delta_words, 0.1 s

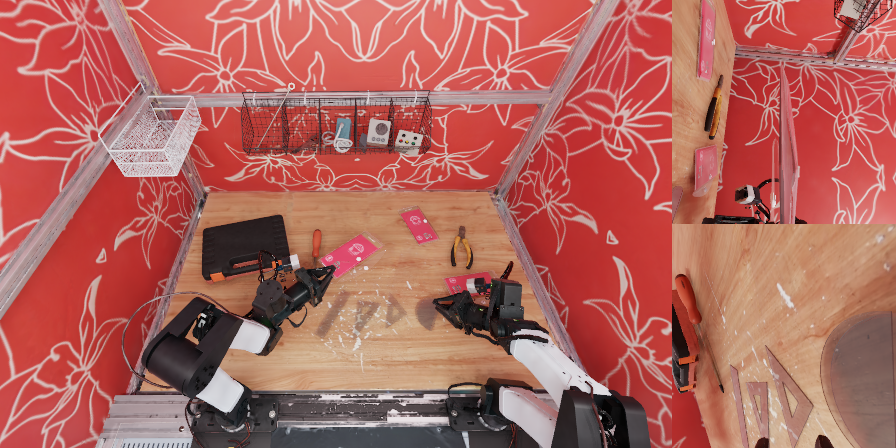R 276 804 378, -60 58 54, 46 81 -36, 22. L -19 714 432, 76 -1 65, -6 -100 7, 9. Camera 875, -1 77 64, 100 1 0

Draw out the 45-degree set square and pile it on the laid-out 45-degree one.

R left 67 up 35 away 14 tipaway 4 cw 6 tipleft 7 open 1 L left 1 down 4 away 1 tipaway 2 tipleft 4 close 3
